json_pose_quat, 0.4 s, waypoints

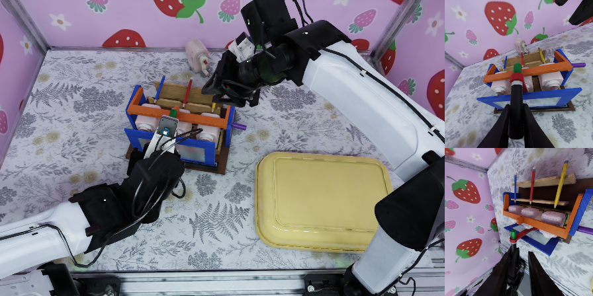R 373 0 240, 20 67 -72, -11 -71 -69, 27. L 291 107 166, 90 -4 -43, -18 -94 -28, 18. Camera 0 -3 696, 47 -3 -88, -2 -100 3
{"right": {"position": [0.373, 0.000, 0.240], "rotation": [0.368, -0.923, 0.088, -0.072], "gripper": 0.027}, "left": {"position": [0.291, 0.107, 0.166], "rotation": [0.070, -0.832, 0.151, -0.528], "gripper": 0.018}}

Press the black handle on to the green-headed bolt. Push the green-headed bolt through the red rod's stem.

{"right": {"position": [0.371, -0.002, 0.252], "rotation": [0.380, -0.919, 0.078, -0.075]}, "left": {"gripper": 0.000}}
